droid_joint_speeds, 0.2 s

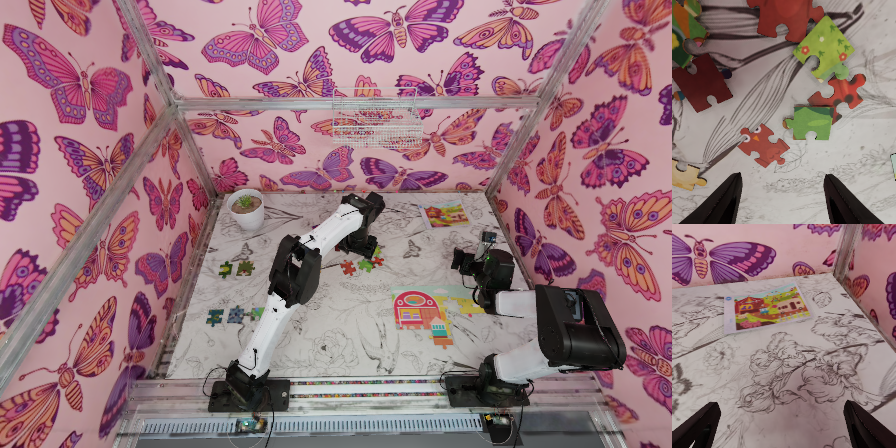R joints -8 87 21 41 1 2, 379 -357 94, 90 -13 -42, -16 -99 -3, 92. L joints -38 138 127 -74 -1 -13, 390 8 76, 8 -5 -100, -42 -91 1, 62. Camera -137 90 879, 63 -1 -77, -2 -100 0

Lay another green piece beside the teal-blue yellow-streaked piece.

[0.00, 0.00, 0.00, 0.00, 0.00, 0.00, 0.00, -0.08, 0.28, 0.32, -0.08, 0.01, -0.03, 0.33]
